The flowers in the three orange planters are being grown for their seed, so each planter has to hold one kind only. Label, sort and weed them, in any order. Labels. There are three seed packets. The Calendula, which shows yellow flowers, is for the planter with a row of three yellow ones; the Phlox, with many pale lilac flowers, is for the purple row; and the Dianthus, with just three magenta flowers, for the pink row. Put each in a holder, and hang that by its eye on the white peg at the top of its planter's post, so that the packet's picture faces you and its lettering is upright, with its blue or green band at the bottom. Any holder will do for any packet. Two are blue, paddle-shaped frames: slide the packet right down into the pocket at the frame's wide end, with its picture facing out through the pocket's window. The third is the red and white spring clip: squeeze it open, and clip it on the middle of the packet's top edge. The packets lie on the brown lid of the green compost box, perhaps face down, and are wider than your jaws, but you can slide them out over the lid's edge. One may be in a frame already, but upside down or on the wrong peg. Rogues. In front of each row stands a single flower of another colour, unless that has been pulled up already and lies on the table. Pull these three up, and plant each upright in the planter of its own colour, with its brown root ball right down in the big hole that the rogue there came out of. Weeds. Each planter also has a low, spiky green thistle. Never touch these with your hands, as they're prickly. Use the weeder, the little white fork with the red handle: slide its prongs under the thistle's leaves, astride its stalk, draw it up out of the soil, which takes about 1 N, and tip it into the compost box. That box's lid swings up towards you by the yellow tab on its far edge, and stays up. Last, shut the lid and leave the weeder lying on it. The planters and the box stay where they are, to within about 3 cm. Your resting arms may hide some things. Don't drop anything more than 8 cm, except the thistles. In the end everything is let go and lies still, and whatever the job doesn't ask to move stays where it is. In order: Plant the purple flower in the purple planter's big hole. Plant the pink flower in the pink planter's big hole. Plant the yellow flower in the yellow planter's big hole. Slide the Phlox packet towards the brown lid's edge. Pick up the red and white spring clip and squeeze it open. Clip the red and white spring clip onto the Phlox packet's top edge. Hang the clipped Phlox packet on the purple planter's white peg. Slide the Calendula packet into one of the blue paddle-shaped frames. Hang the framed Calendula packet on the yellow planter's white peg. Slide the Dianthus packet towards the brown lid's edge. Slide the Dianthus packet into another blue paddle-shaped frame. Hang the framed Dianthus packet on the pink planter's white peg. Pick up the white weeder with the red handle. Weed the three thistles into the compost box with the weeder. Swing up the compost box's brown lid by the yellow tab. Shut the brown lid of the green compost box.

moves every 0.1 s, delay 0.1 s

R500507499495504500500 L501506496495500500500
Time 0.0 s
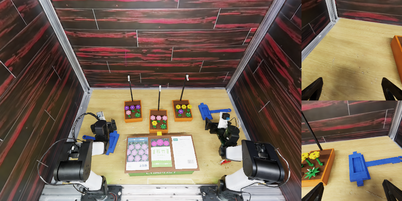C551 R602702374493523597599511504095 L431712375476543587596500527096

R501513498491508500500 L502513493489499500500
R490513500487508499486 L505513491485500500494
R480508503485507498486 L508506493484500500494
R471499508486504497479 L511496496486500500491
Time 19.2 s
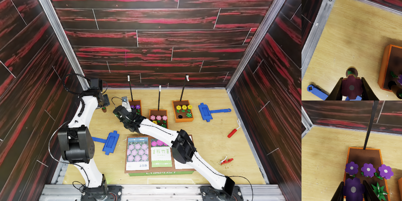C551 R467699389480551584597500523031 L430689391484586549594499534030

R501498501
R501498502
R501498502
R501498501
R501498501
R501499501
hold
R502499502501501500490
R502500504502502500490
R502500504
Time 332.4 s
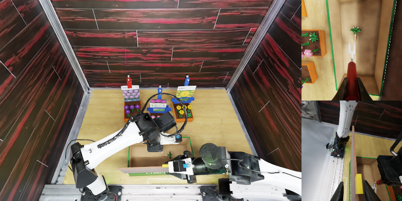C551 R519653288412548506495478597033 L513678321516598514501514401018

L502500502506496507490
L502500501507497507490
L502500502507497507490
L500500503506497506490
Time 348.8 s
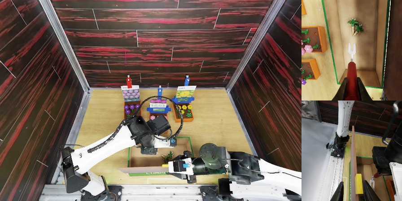C551 R519653288412548506495478597033 L508676319518597517497518402018

L532466524501488474490
L535468528502489475490
L538472531502490476490
L535480529501492480490
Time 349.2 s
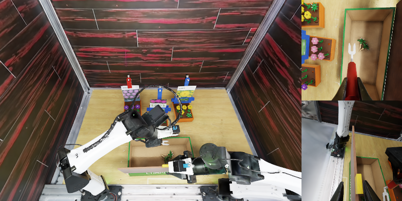C551 R519653288412548506495478597033 L515667325537591521512518402018

L535485533501492481490
L535486536502492481490
L535485539503492481490
L536486542503492481490
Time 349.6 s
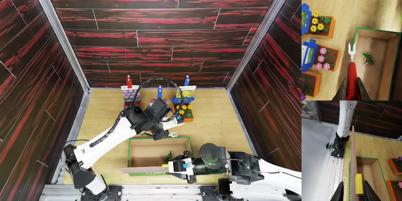C551 R519653288412548506495478597033 L524665334547585525523516404018

L535488545502491481490
L534489545502491482490
L532491546501490482490
L531492546501488482490
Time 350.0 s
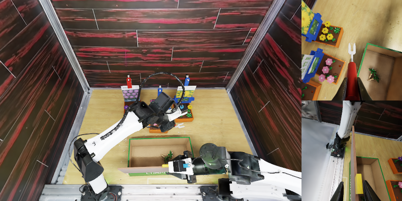C551 R519653288412548506495478597033 L533666345553579530535512407018

L528492545500488482490
L526497546501488482490
L525500547501488482490
L522499541501490484490
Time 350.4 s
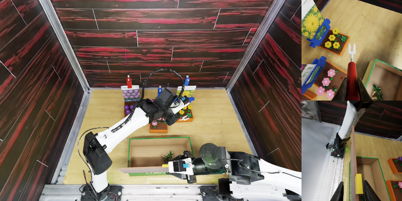C551 R519653288412548506495478597033 L540669358558573536549505413018

L518506535502493487490
L515511529503496490490
L510513522504498492490
L507521517503499495490
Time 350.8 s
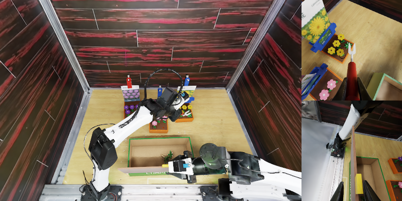C551 R519653288412548506495478597033 L544673365560569540554501416018

L503527512501500497490
L502527510501500498490
L500524508
L501516508502500497490
